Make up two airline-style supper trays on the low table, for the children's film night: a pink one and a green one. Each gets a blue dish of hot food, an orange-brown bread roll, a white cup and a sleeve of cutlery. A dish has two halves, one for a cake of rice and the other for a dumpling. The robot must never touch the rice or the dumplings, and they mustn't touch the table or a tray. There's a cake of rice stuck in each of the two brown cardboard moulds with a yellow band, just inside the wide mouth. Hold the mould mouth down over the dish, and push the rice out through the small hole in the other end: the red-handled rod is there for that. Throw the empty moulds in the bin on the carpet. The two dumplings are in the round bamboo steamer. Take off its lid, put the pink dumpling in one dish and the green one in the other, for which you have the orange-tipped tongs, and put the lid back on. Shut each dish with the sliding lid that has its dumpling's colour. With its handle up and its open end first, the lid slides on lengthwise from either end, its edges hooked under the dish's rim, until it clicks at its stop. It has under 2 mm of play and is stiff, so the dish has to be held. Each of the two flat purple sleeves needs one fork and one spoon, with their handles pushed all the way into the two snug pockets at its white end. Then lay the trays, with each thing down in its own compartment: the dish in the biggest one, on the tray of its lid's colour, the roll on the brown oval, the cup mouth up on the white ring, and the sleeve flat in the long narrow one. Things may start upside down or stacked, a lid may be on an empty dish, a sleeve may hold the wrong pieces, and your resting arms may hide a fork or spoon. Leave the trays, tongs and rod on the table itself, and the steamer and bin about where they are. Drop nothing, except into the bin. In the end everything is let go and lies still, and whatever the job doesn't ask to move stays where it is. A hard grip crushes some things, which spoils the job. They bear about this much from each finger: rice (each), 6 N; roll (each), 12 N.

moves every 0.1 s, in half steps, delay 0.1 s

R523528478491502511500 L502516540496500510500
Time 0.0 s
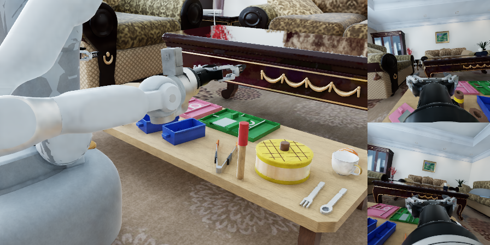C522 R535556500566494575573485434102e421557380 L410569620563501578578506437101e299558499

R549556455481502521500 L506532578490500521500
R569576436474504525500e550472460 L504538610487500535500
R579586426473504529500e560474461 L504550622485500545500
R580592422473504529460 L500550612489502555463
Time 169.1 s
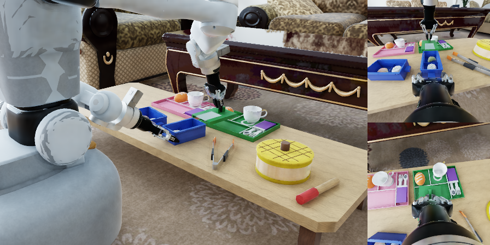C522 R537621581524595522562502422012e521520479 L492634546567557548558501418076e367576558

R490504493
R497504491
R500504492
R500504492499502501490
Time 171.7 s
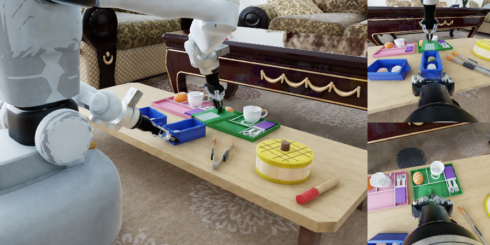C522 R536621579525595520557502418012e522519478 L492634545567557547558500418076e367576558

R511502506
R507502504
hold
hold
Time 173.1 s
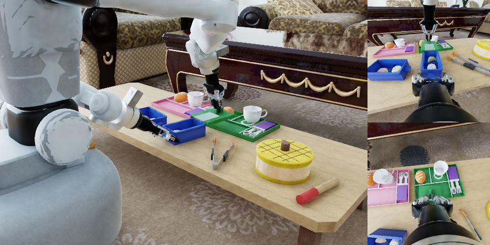C522 R535622580522595521563502422012e521519479 L492634546567557547558500418076e367576558

R504500490500506500490
R503500486500508500490
R500502483500508500490e504494493
R493504482499508501490e503496494
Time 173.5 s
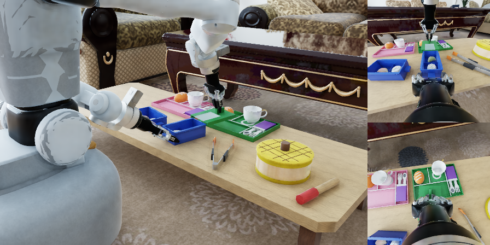C522 R536621579524595520560502420012e522519478 L492634545567557547557500418076e367576558

R492506486
R489506491
R489508491
R489508491
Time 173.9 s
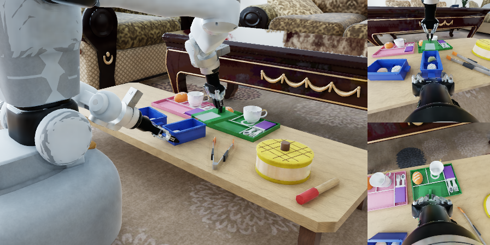C522 R537621578525595520558502418012e522518478 L492634545567557547557500418076e367576558

R489508491
R489508491
R489508491
R489508491
R489508491
R489508491
R489508491
R489508491
R489508491
R493508496
R499508499
R500508500
R504506504
R508504506
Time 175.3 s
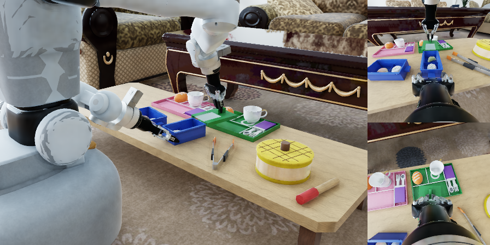C522 R537622578524595519558502418012e522518478 L492634546567557547558500418076e367576558

R508502506
R507500501
hold
hold
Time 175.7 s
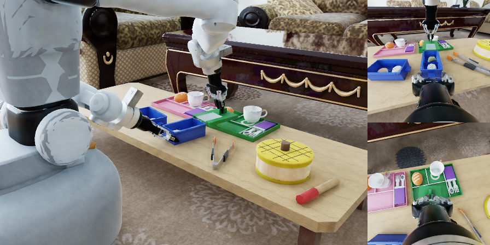C522 R538622579524595519558502418012e521518479 L492634546567557548558501418076e367576558

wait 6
R494500508500492500490
R490500518501486499490
R494498514500490497490
R493498501
R493498496
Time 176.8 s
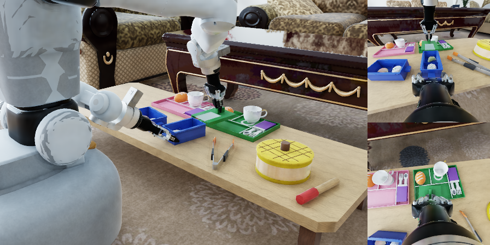C522 R536622581523595520563502422012e521518480 L492634546567557548558501418076e367576558

R494500494
R500502492
R504502493
R504502493
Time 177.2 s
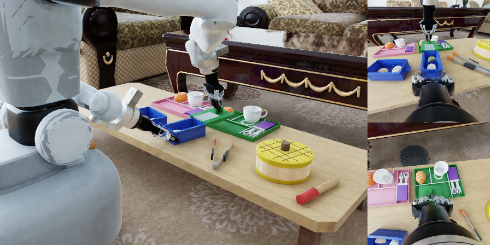C522 R535622580523595520563501423012e521518480 L492634546567557548558501418076e367576558

R503502492500506500490
R502502487500508500490
R496502487500508500490
R495500486500510500490
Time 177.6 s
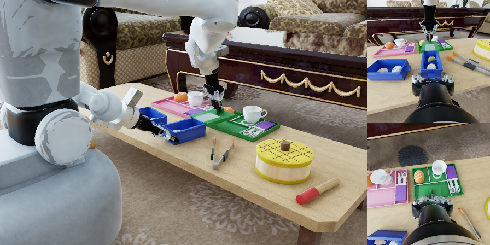C522 R535622579524595519560501420012e521518479 L492634546567557548558501418076e367576558

R494500491
hold
hold
hold
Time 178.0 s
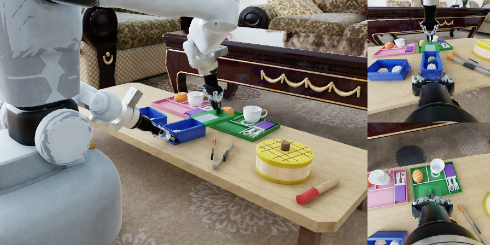C522 R535622577524595518558501418012e522518478 L492634546567557548558501418076e367576558

hold
R489498494
R478498486
R465498478
R458500477
R451502475
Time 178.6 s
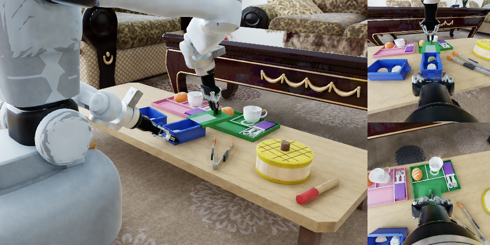C522 R531622574525595518557501418012e523518475 L492634546567557547558501418076e367576558

R449502471e506516472
R447504468e507520470
R447504468
R448502470
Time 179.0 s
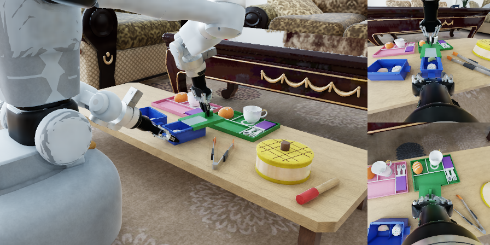C522 R524622569525595518557501418012e524520471 L492634546567557547558500418076e367576558

R451502470
R465504481
R469504483
R471502481
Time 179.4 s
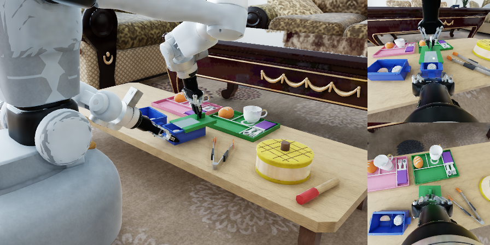C522 R515621563525595519557501418012e525521468 L492634546567557548558500418076e367576558

R466504480
R478504488
R482504490
R482504490
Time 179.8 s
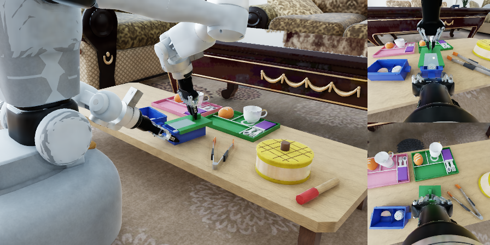C522 R511621560525595519557501418012e525522467 L492634546567557548558501418076e367576558

R480504488
R480504488
R482504490
R482504490
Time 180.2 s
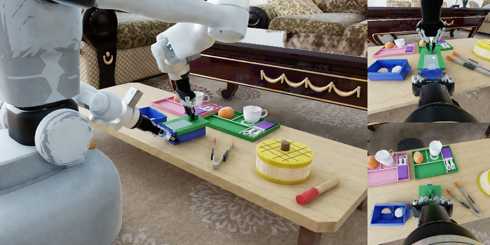C522 R509622558525595519557501418012e525522466 L492634546567557548558501418076e367576558

R486502491
R492502494
R490504496
R492504497
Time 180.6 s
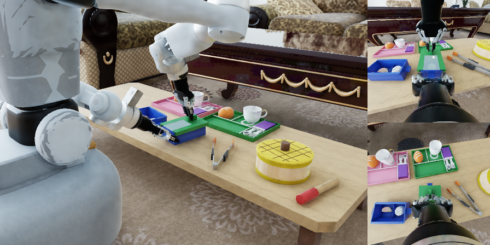C522 R508621558525595519557501418012e526522466 L492634546567557548558500418076e367576558

R492504497
R492504497
R492504497
R492504497
R492504497
R492504497
R492504497
R492504497
R492504497
R492504497
R496504499 L500500500500500500525
R499504501 L500500500500500500525
L500498500500500500522
R508498503 L501496499499500499507
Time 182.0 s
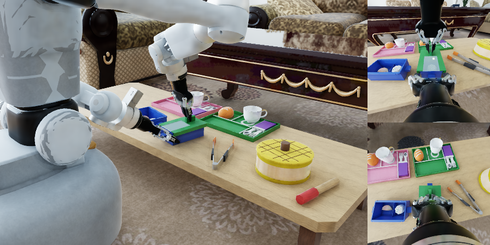C522 R506622557524595518558501418012e525522466 L492635546567558548558501418096e367576558

R508498503 L501496499
R508498503
R508498503 L486482489
R508498503 L469466477
R507498501 L465462470
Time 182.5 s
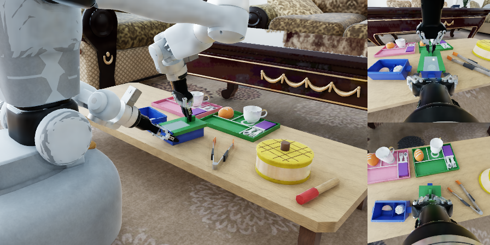C522 R506622557524595518558501418012e525522466 L490632545567557548558500419099e365576558

R506496503 L465466470e465512478
R504474501e506474500 L463454505e448502492
R504450501e510464496 L456442540
R501446501501484499490 L452418572
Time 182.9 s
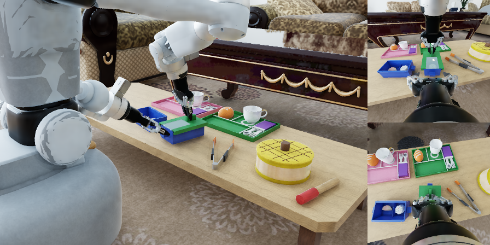C522 R507620557524595518558501418012e526520466 L482624543567558547557500418099e357575558

R494458497501470499490 L450406577
R496468496500452497490 L448398584e420452536
R497474497499438499490 L447398580e418450527
R511482503497436497490 L442402579499498499500
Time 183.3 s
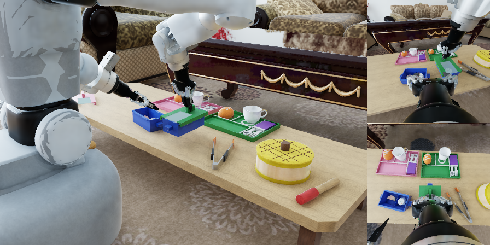C522 R506612557519595524578500438012e529513461 L471606560566558547558501418099e342565567

R518488510497436497490 L444400580
R528496517497436497490 L447396583
R539500523499438496490 L448396584e423402527
R549506533497438494490e488388559 L448398584e423394519
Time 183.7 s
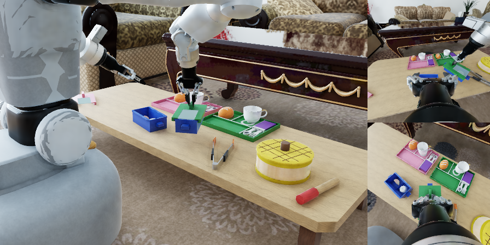C522 R508610560508595529598498478012e530507456 L461590574566559547558500419099e328550574

R560504539496436493490e481410572 L447406580
R576504552497436491490 L454420567
R581508558497436494490 L464430558
R584506566497438494490 L483462531
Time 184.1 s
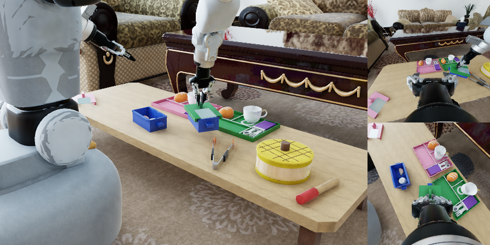C522 R517612569494596528594497533012e526492471 L449571590566558547558499418099e312526577

R591502570499442493490e454518598 L496484513
R581500563500454494490
R574500553500464494490
R548500532501482496490
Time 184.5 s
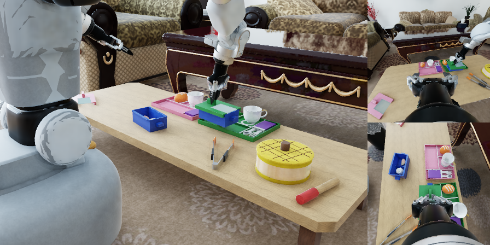C522 R529613580485596523575496566012e519494488 L448568593566558548558500419099e309519577

R525498514
R506500500
hold
hold
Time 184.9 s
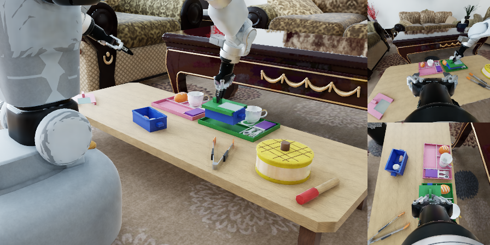C522 R535613583486596522570494571012e515499493 L448568593566558548558500419099e309519577

R499516501504498504490
R503534503507496510490
R503540500506500509490
R506534503
R499516507
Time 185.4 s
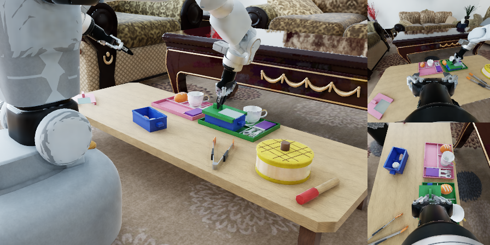C522 R535619583481595525569495572012e515505493 L448568593566558547558500419099e309519577

R497510506
R496504504501500501520e503514494
R496504504500500500520e503512494
R497500503501502501516
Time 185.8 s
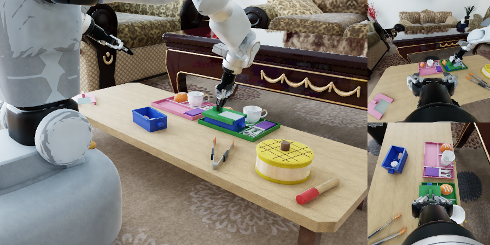C522 R535621584481595525569494572020e515508493 L448568593566558547558500419099e309519577

R499500499500500500505
hold
hold
hold
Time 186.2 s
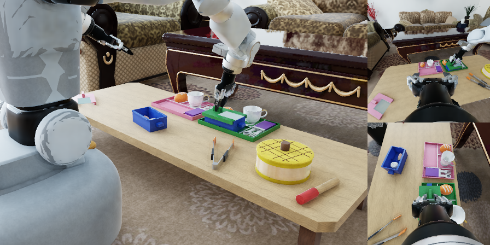C522 R535621584481595526569494572031e516507492 L448568593566558547558500419099e309519577

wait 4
R507468493
R513434485
R536428485507514501500
R545444484513528504500
R547474485520544509540e546496410
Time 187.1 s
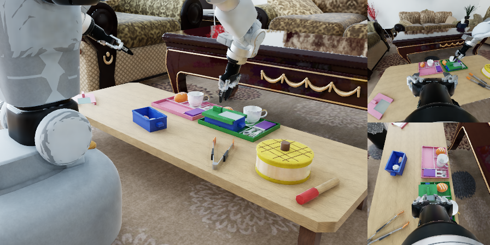C522 R540610581483594530574493567031e520500485 L448568593566558547558500419099e309519577

R542490495524556510540e544518402
R530506496525560514540
R523510497527558513538
R523514497525558512526
